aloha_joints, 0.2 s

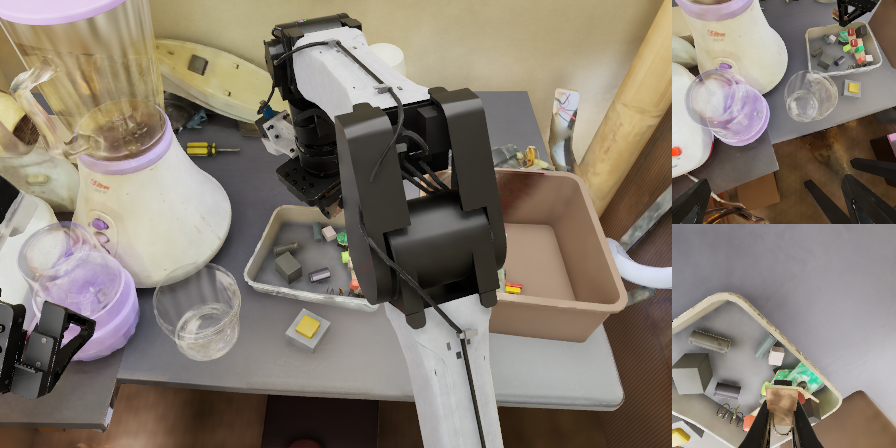R joints 16 131 113 -71 6 -25, 438 -28 74, 5 -8 -100, 65 -75 10, 16. L joints 50 63 60 -72 38 65, 208 227 215, 60 -24 -76, -36 -93 2, 94. Camera -57 -20 665, 62 -2 -78, -3 -100 0
[0.874, 1.102, 1.042, -1.262, 0.667, 1.143, 0.99, 0.284, 2.286, 1.976, -1.233, 0.101, -0.433, 0.17]

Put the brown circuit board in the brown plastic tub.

[0.874, 1.102, 1.042, -1.262, 0.667, 1.143, 1.00, 0.275, 2.277, 2.010, -1.285, 0.097, -0.434, 0.13]
